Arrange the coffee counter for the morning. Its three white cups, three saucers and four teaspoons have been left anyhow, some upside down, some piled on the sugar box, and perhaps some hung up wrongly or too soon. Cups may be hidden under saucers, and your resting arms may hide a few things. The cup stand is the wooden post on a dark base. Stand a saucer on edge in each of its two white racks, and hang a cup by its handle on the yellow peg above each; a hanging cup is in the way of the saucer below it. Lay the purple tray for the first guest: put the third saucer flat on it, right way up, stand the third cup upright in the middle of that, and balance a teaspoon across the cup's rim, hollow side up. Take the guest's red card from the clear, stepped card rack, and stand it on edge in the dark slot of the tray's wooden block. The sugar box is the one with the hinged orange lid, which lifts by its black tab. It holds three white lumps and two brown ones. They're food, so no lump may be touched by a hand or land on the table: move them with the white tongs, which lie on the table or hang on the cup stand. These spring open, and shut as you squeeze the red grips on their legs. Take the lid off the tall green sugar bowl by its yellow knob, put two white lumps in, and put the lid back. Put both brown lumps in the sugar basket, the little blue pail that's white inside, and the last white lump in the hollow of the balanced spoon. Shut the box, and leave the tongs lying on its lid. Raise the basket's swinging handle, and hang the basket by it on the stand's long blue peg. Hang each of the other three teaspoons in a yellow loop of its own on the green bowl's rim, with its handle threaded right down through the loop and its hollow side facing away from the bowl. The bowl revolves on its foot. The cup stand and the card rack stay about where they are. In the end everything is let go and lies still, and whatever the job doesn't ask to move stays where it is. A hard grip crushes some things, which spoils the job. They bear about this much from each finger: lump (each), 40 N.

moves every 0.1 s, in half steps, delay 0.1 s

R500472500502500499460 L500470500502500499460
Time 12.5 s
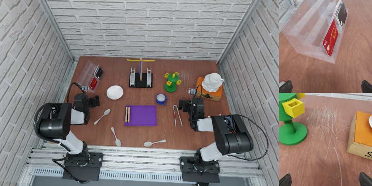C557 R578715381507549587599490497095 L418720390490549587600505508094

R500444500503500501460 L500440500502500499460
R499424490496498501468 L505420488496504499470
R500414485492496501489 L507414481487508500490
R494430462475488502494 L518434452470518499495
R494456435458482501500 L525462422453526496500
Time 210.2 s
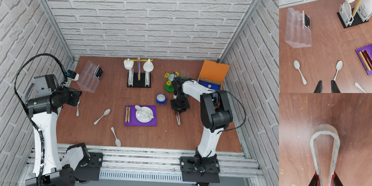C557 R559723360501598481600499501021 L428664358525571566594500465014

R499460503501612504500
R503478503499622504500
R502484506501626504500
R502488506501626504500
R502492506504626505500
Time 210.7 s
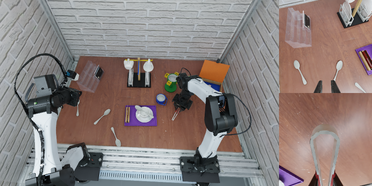C557 R559717359490598485580499441021 L428664358525571566594500465014

R504494511504626505500
R504494513506626504500
R504496518508612506500
R502498518511598507500
R504518511508570504500
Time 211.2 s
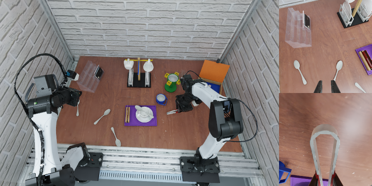C557 R558717358482598494523499403021 L428664358525571566594500465014

R505536503505546503500
R505532503504528501500
R504518505504516501500
R504506511506510500500
R502504508506508500500
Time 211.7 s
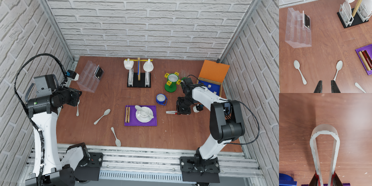C557 R558721357481598498500498400021 L428664358525571566594500465014

R504504505504506501500
R505504503504504501500
R504502501
hold
hold
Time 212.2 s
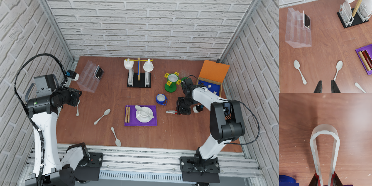C557 R558722357480598500497499400021 L428664358525571566594500465014

R501494502
R501494502
hold
hold
hold
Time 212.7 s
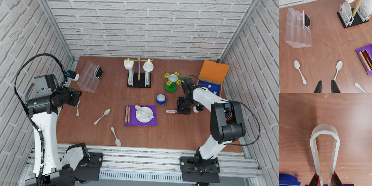C557 R558722358480598501497501400021 L428664358525571566594500465014

R499516498
R501526497
R501534497
R501532502
R499530504
R499532504
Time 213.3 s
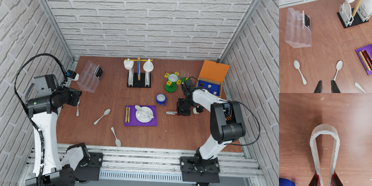C557 R558725357480598502497502400021 L428664358525571566594500465014

R501534502
R500532500
R500532500
R500530500
R500526500
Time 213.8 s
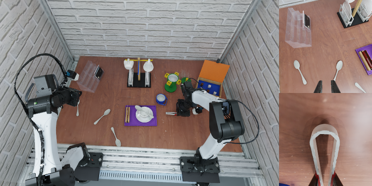C557 R558728357480598503497503400021 L428664358525571566594500465014

R499522498495500497500
R499518498495500497500
R499518496493500498500
R499518496493500498500
R499516496495500497500
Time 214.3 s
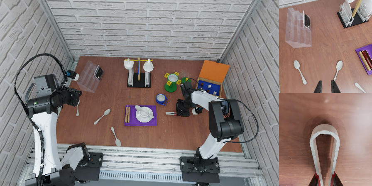C557 R558729358480598503496502400021 L428664358525571566594500465014

R499512498
R501504502
R503502501499500498534
R502502499499500498534
R503500501499500498520
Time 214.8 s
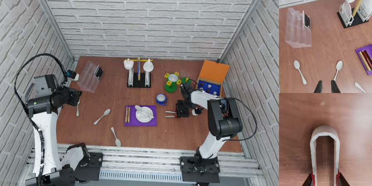C557 R558731357480598501496500400034 L428664358525571566594500465014

hold
hold
hold
hold
hold
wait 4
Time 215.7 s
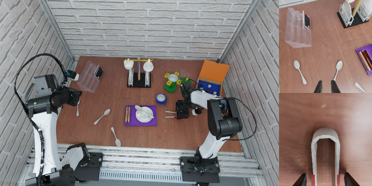C557 R559731357481598501496500400054 L428664358525571566594500465014

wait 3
R502490499
R504478499
R506462494498498501500
R508448487498494501500
R513428489506476500500
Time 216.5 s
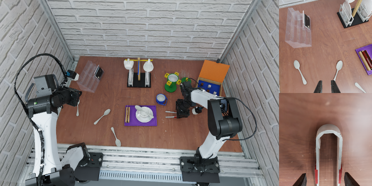C557 R559729358481598501496500400054 L428664358525571566594500465014

R517414494516456499500
R514428504533428498500
R509450508545406496500
R507474502551394494500
R505490496552388492500
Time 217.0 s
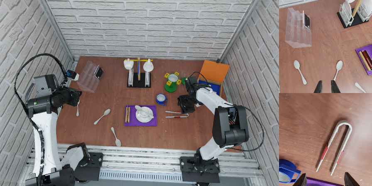C557 R562717360481598509528514405054 L428664358525571566594500465014

R501492497554384493500
R495488504558382496500
R494486506560380497500
R491486505560380497500
R490486503560378497500
